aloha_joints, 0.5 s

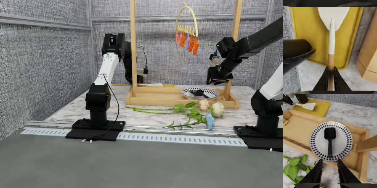R joints 25 63 35 -16 1 5, 290 -173 126, 66 28 -70, 35 -94 -5, 37. L joints -2 145 131 -58 7 81, 563 260 48, 31 -14 -94, -95 -11 -30, 13. Camera -671 55 344, 95 12 -28, 12 -99 -1
[-0.032, 2.525, 2.283, -1.006, 0.128, 1.420, 0.14, 0.434, 1.098, 0.611, -0.286, 0.017, 0.093, 0.40]

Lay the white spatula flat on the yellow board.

[-0.028, 2.566, 2.286, -0.985, 0.106, 1.440, 0.00, 0.434, 1.098, 0.611, -0.286, 0.017, 0.093, 0.40]
